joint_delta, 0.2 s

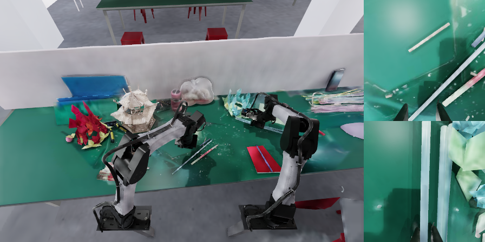R joints -11 130 100 -41 -13 -75, 507 -369 21, 36 17 -92, 87 -42 26, 10. L joints -43 114 93 -62 -6 -32, 314 44 88, 18 -2 -98, -17 -98 -1, 26. Camera -117 60 825, 63 1 -78, 0 -100 -1

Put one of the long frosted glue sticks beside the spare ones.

R493504485506490494495 L469538530519521622501
